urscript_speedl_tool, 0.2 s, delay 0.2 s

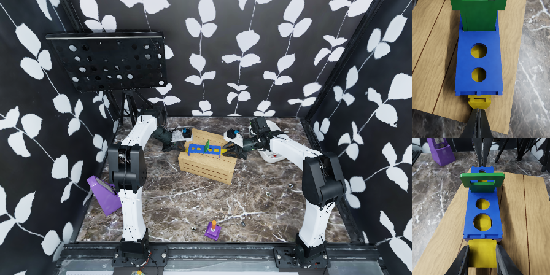R 93 723 508, -86 51 6, 7 0 100, 33. L -103 736 526, 63 78 -5, -7 0 -100, 0. Camera 871, 1 78 63, 100 -1 0

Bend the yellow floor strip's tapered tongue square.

speedl(in_tool([0.007, 0.003, 0.012, -0.03, 0.00, 0.00]), a=5) # right
rq_move(195) # right
speedl(in_tool([0.039, -0.003, 0.017, 0.01, 0.00, 0.02]), a=5) # left
rq_move(255) # left
